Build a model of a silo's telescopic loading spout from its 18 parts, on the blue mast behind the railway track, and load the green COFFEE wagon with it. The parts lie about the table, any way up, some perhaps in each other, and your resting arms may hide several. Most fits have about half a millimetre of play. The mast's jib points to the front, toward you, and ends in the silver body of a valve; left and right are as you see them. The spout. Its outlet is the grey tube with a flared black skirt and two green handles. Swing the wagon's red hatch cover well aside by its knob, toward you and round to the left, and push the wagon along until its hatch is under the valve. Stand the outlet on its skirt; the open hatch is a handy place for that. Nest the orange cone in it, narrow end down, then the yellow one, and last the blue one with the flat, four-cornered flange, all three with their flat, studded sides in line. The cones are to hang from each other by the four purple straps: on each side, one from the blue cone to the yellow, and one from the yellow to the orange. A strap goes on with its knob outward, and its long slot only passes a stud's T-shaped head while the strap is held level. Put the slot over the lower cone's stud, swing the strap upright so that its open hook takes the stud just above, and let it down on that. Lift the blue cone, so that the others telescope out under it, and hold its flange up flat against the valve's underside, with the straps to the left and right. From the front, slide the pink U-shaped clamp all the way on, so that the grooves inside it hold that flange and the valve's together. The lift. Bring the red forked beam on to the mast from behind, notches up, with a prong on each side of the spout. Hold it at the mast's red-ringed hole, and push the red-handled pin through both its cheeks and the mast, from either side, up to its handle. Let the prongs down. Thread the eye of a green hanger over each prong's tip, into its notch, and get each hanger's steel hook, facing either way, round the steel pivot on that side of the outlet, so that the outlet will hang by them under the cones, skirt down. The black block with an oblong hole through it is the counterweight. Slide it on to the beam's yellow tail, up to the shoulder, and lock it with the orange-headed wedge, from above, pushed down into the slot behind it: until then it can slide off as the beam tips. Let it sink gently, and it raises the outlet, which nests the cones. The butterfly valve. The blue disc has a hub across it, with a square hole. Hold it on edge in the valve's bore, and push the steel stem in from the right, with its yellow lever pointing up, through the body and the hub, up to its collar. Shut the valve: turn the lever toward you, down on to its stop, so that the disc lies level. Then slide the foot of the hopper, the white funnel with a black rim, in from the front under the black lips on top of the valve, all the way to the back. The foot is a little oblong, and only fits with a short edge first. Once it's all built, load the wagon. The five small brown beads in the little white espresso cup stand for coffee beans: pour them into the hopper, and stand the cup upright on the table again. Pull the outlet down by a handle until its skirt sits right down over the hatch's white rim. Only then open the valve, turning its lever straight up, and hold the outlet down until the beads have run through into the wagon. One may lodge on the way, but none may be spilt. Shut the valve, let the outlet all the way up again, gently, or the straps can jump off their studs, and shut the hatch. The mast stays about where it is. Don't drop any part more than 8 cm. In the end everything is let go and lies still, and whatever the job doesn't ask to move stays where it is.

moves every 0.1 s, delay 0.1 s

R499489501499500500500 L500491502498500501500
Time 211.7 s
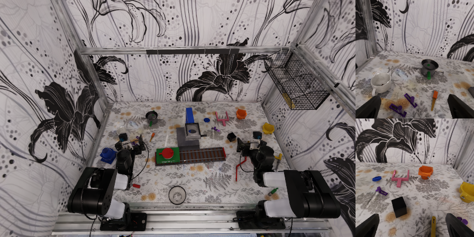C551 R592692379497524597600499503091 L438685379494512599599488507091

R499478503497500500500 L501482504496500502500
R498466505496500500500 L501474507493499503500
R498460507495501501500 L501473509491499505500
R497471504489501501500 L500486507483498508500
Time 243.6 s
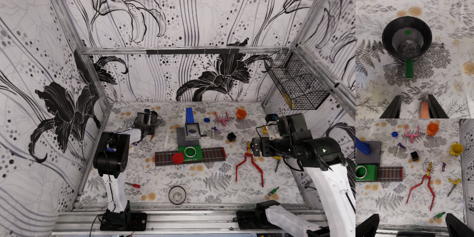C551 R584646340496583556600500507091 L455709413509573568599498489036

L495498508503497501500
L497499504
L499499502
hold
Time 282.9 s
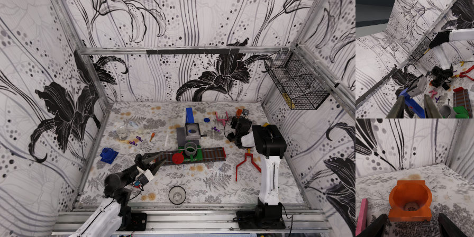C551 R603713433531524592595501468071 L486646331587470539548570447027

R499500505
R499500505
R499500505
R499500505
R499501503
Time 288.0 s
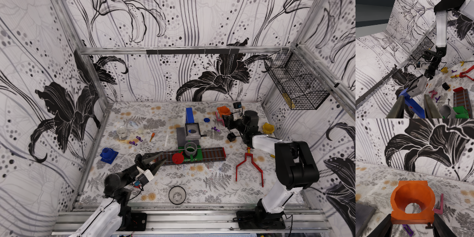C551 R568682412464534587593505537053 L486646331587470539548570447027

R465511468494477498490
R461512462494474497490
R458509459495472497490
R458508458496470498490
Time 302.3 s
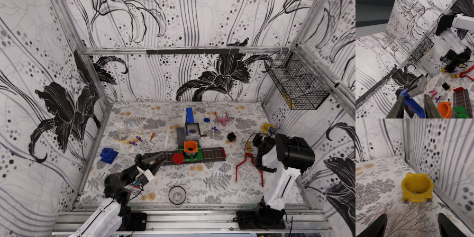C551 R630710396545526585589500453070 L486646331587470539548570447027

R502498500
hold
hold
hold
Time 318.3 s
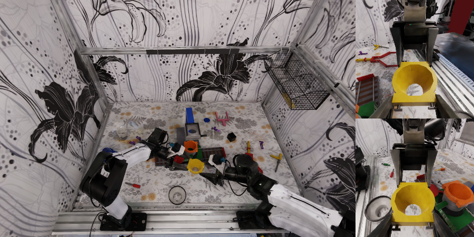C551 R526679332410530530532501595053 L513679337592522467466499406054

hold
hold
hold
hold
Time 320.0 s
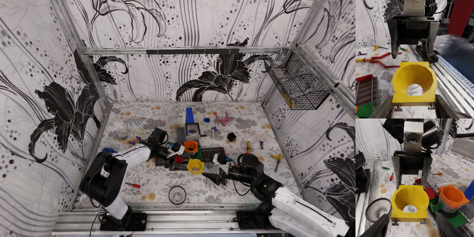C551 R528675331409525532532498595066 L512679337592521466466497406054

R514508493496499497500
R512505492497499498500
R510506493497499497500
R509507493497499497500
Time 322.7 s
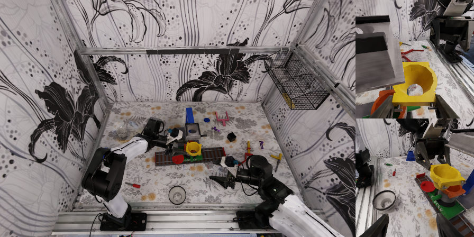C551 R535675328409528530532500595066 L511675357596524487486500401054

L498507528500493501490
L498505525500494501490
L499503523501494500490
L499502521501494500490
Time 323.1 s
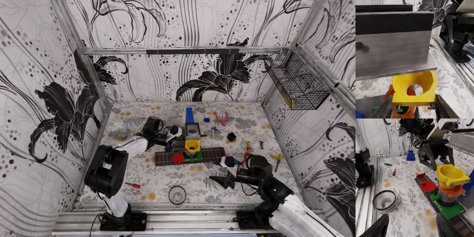C551 R535675328409528530532500595066 L510677362596526492492499400054

L499504521501495500490
L498505520500495500490
L498505519500495500490
L499503516501496500490
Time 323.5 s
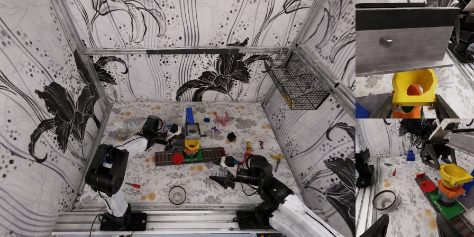C551 R535675328409528530532500595066 L509677365596526495495499400054

L500502514
L500502512
L500502511
L500503511
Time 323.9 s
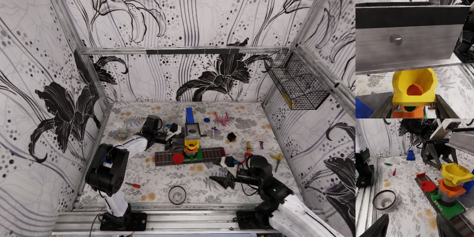C551 R536675328409528530532500595066 L509677366596526496496500400054

L500502511
L500502510
L500500507
L500499503
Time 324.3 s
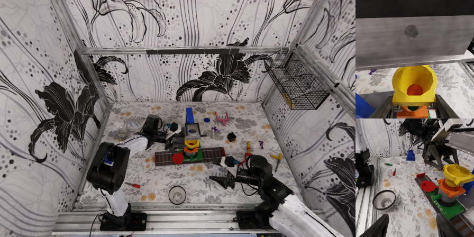C551 R535675328409528530532500595066 L509678368597526498498500400054

hold
hold
hold
hold
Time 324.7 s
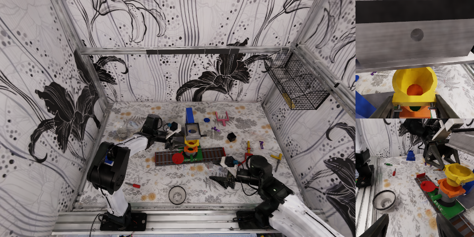C551 R535675328409528530532500595066 L509678369597526498498500400054

L499506500
L498512501
L498518500
L498521499
L499517496
L499517495
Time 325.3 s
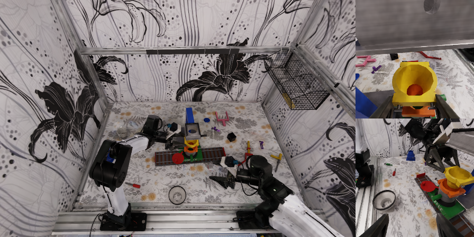C551 R535675328409528530532500595066 L509681370597526499499501400054

L499516495
L499516494
L498517494
L498515494
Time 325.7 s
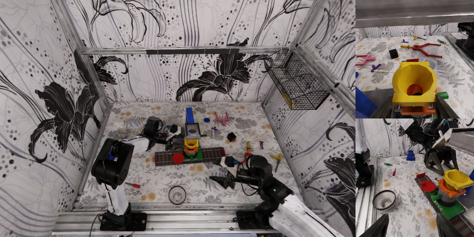C551 R535675328409528530532500595066 L509684370597525499498501400054

L499515494
L499515494
L499515494
L499513495
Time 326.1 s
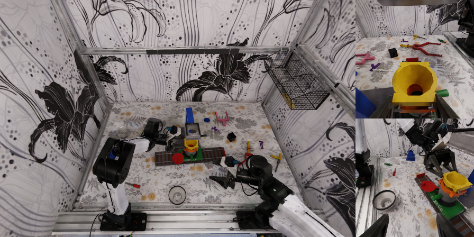C551 R535675328409528530532500595066 L509686370597525499498502400054

L499510495
L499509495
L498509495
L498509494
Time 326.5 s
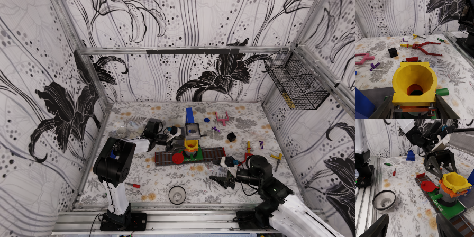C551 R535675328409528530532500595066 L509687370597525498498502400054

L499508495
L499505497
L500502499
hold
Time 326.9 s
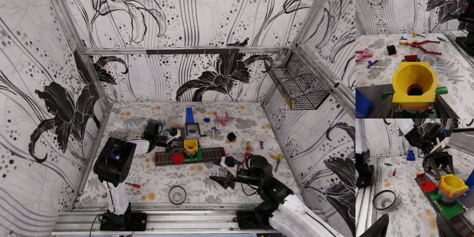C551 R535675328409528530532500595066 L509689369597526498498500400054

hold
L500500499500500500514
L500500499500500500514
L500500499500500500513
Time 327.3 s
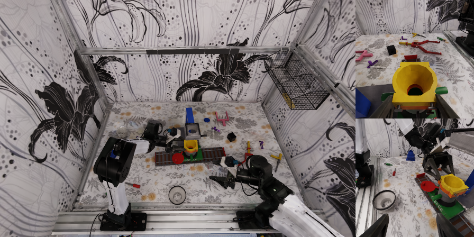C551 R535675328409528530532500595066 L509689369597526498498500400060

hold
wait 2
L492498500
L485496500
L485496500
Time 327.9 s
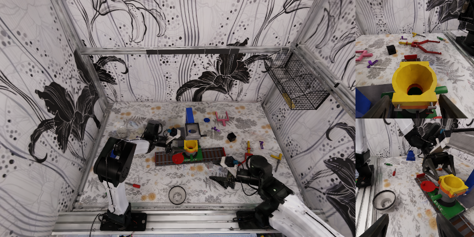C551 R535675328409528530532500595066 L508690369597526499499500400066

L484492498
L487488496
L487485495501503498500
L488482496502503497500
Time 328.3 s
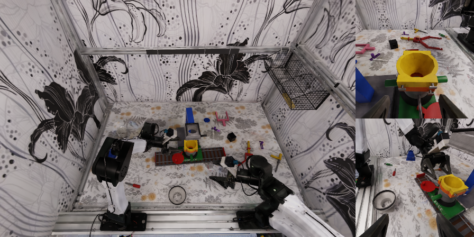C551 R535675328409528530532500595066 L503692370596528500501498400066

L490480497502503497500
L492479498502503496500
L492479499503503496500
L492478499503503496500
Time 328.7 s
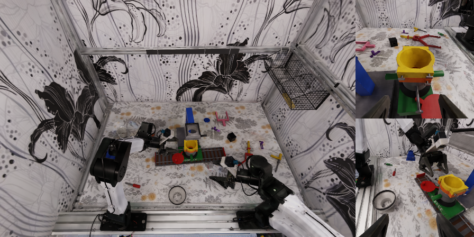C551 R535675328409528530532500595066 L500692369596529500501497400066

L494479499503503496500
L497479499503503496500
L500480499503503496500
L500480499503502496500
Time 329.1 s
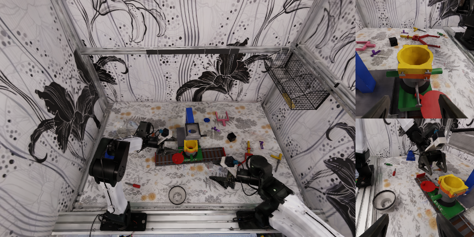C551 R535675328409528530532500595066 L498692369596529500500497400066

L501480500503502496500
L501480500503502496500
L500482501502502497500
L500489501
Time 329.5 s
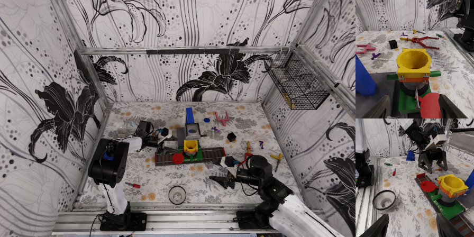C551 R535675328409528530532500595066 L498688369596527499499499400066

L499496500
L499501498
L500502499
L500502500
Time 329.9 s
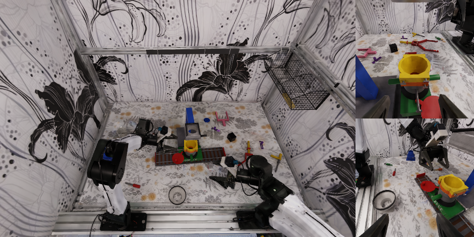C551 R535675328409528530532500595066 L498686369597525498498499400066

hold
hold
L499501502498495506500
L498500504496489512500
L496499506494484518500
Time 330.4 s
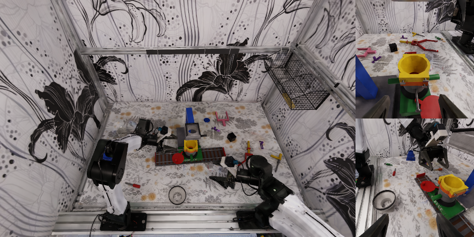C551 R535675328409528530532500595066 L498686369596527499499499400066

L495500506493481521500
L492506507490478522500
L490510507489477522500
L486510508490475521500
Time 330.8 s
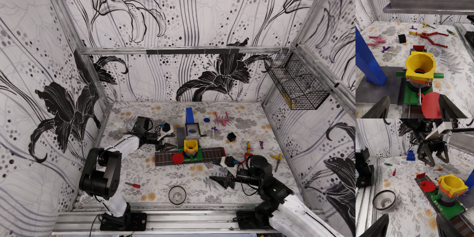C551 R535675328409528530532500595066 L496682370590542513515497401066

L484509508491474520500
L483507508492473519505
L481508507493472519505
L479509507493470518500
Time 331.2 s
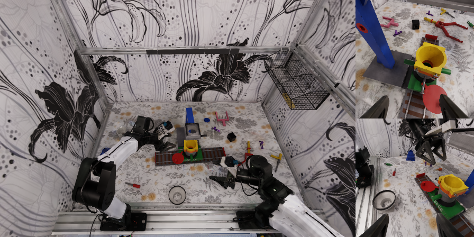C551 R535675328409528530532500595066 L492682371577557527536495407070

L477509507494469517500
L476510506496469516500
L474511506496468515500
L473514505497468514500
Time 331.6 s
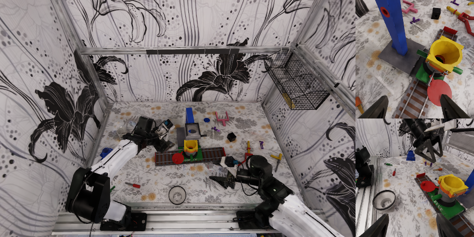C551 R535675328409528530532500595066 L488681371560568542558498419071

L472514505497467514500
L471515505498466512506
L471514506500466511506
L469515506501465510500
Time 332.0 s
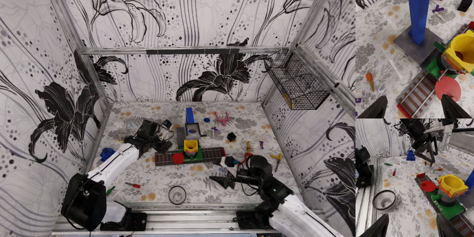C551 R535675328409528530532500595066 L483683371540575553577504436075

L469515507502465509500
L468514508503464508500
L467514508505464507500
L466515508506465506500
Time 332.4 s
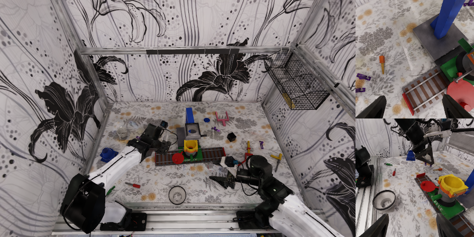C551 R535675328409528530532500595066 L477686371519577560591509460076

L465516507506465506500
L465516509508465506505
L466516509509465506500
L464517508511466506500
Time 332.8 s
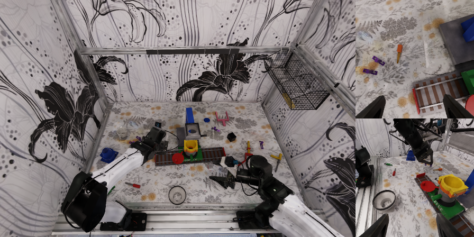C551 R535675328409528530532500595066 L469690371498576565598513487080

L463515507512466505500
L461513507514467505500
L461511507515467505500
L460511505516467506500
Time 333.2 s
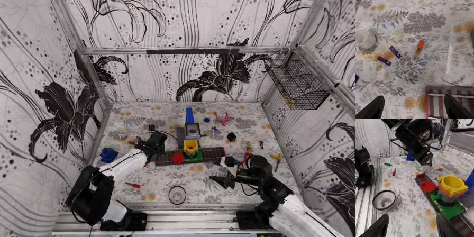C551 R535675328409528530532500595066 L461695372478572565597516516081

L459510504517468506500
L457510502518468507500
L454509501519469507500
L451508499519469508500
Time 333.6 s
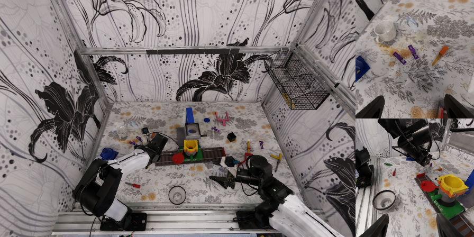C551 R535675328409528530532500595066 L452700373459565564590515542081

L450507497520469509500
L449505495521470510500
L449505493521471510500
L447505490521472511500
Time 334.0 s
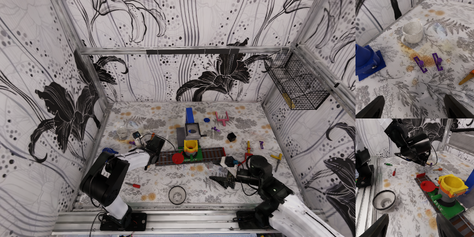C551 R535675328409528530532500595066 L440704372441555558575511566081

L447505489521472512500
L460501490517479511500
L461500489515481512500
L462499488514483512500
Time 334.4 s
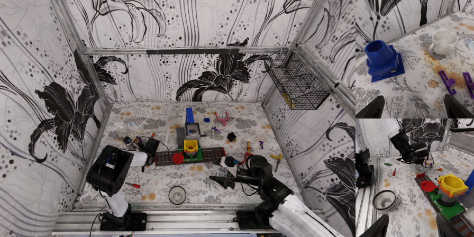C551 R535675328409528530532500595066 L427708370426545550558505582081

L460502486512483512500
L468502486509486511500
L474499489507489511500
L478498491506491510500
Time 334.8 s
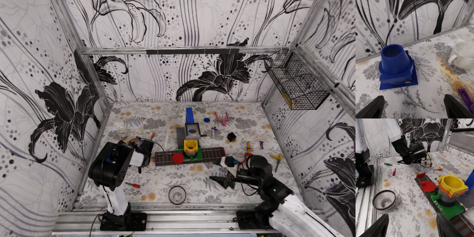C551 R535675328409528530532500595066 L418710368418538543547500588081

L477499489504491510500
L479500488502492510500
L482500488501493510500
L484500488500494510500
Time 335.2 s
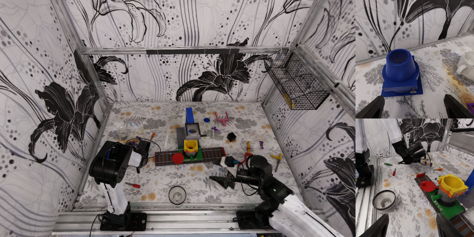C551 R535675328409528530532500595066 L413710368416535541542496591081

L484500488499494510500
L484500488499493510500
L485500488499493510500
L488499488499494509500
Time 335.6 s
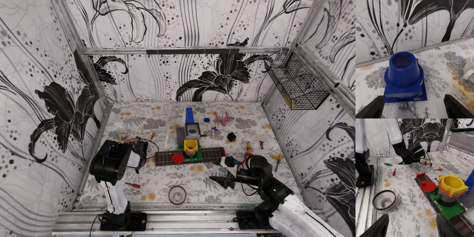C551 R535675328409528530532500595066 L410711368414533539540496592081

L491498488499495509500
L492498488499496508500
L492498487498495508500
L492498488498495508500
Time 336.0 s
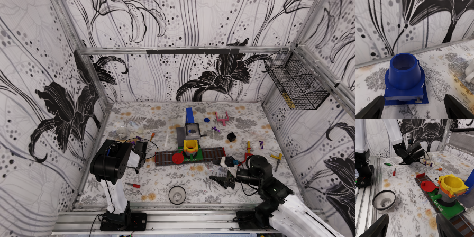C551 R535675328409528530532500595066 L410711368414532538539496592081

L492498488498495508500
L493499489498496507500
L495498491499497506500
L497497495500498504500
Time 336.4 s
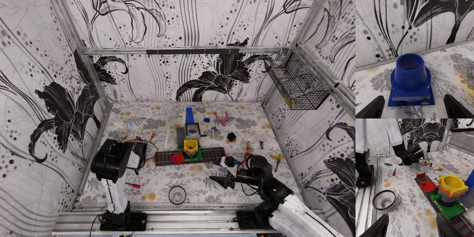C551 R535675328409528530532500595066 L408712365411529536537499593081

L499497499
hold
hold
hold
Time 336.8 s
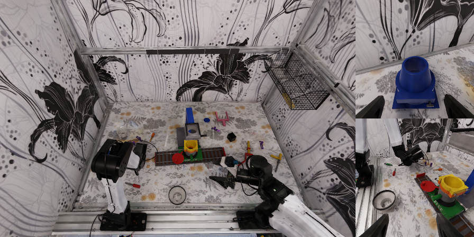C551 R535675328409528530532500595066 L407711364410526534535500594081

hold
L493502504
L488504506
L484505507
L487506509
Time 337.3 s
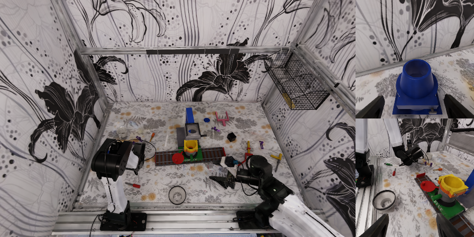C551 R535675328409528530532500595066 L405711364409525532534501594081

L494504510501503498500
L497503511502503497500
L497503510501503497500
L495505509501503497500
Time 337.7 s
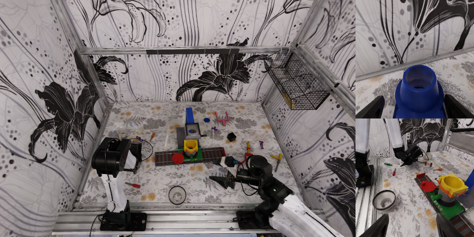C551 R535675328409528530532500595066 L401712365408524531533502594081

L494505509501503497500
L495505510501503497500
L496504510501504497500
L499503509501504497500
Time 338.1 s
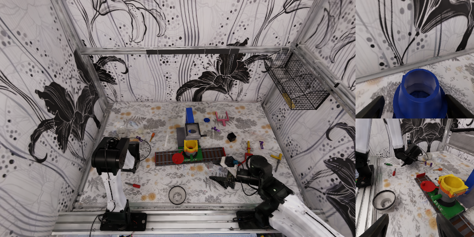C551 R535675328409528530532500595066 L399713366408524531532502595081

L501502508502504497500
L503502507502504497500
L503503506501503497500
L502504505501503497500
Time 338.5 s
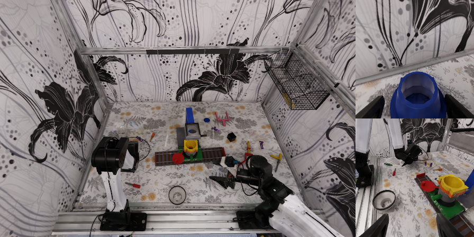C551 R535675328409528530532500595066 L398713367408524532533501594081

L502503504500502497500
L501502503
L501501502
hold
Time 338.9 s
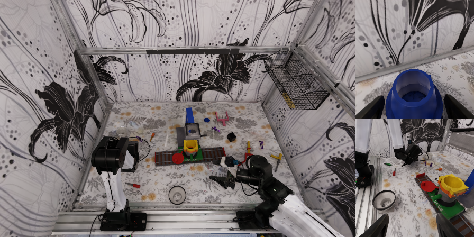C551 R535675328409528530532500595066 L399714368410526534535501594081

hold
L500498501
L500497502
L500497502
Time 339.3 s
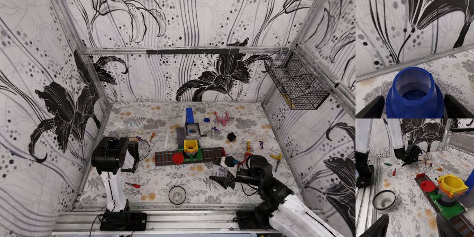C551 R535675328409528530532500595066 L399714368410527534535502593081

L500497502
L500497501
L500498500
L499498500
L500498500501500501460
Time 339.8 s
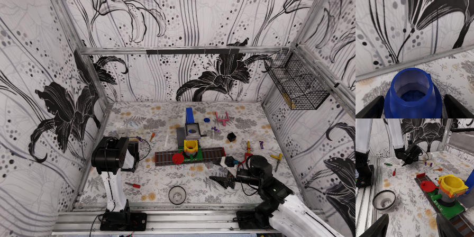C551 R535675328409528530532500595066 L399714368410527534535501594081

L500498500501500501460
L500498500501500501460
L500498500501500500460
L500499499501500500460
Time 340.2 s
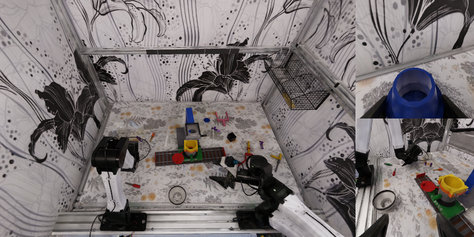C551 R535675328409528530532500595066 L399714368410527534535500594068

L499491499
L499483499
L499470499
L499462497
